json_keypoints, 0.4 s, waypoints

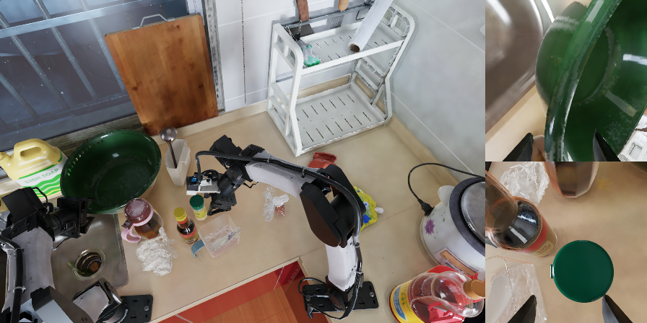R 262 44 91, -16 60 -79, 98 16 -8, 56. L 253 384 119, 64 -15 -76, 74 -17 65, 50. Camera -112 -47 875, 55 -2 -83, -5 -100 -1
{"right": {"points": [282.1, -27.1, 185.3, 225.1, 38.3, 94.1, 299.7, 50.5, 87.8]}, "left": {"points": [176.7, 401.5, 210.2, 279.1, 377.7, 142.4, 227.1, 389.4, 96.4]}}

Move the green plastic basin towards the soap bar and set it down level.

{"right": {"points": [288.3, -36.0, 217.4, 236.7, 34.9, 127.0, 312.1, 46.5, 125.3]}, "left": {"points": [180.3, 399.5, 204.6, 280.9, 375.6, 134.3, 228.1, 387.1, 89.7]}}
